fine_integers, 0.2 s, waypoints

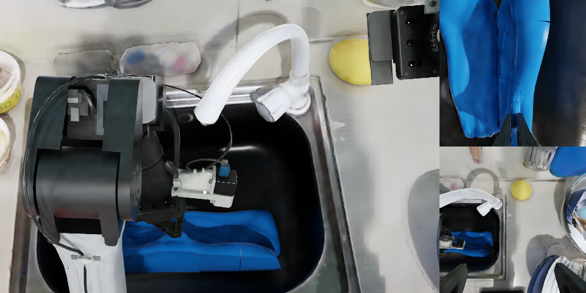R 273 -204 460, 48 -2 -88, -1 -100 1, 92. L 224 78 112, -44 -21 -87, -90 9 43, 8. Camera -74 39 971, 45 -4 -89, -10 -100 0
27300,-20374,45979,30285,-111,7736,9220,22446,7828,11164,18323,-19161,-2091,828

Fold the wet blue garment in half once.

27307,-20373,45994,30281,-109,7747,9220,23987,8182,9664,18664,-19213,-1868,0
